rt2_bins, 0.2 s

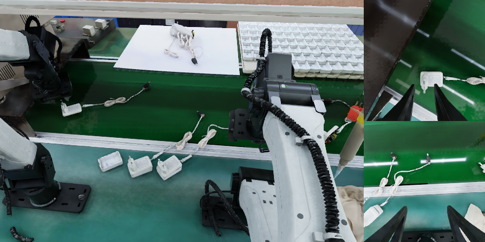R 155 -247 119, 50 -2 -87, -4 -100 0, 74. L 289 326 68, 33 22 -92, 51 -86 -3, 36. Camera -227 -126 554, 68 8 -73, 11 -99 -2

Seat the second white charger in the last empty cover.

0 128 128 128 128 128 128 54 127 129 128 128 128 128 157
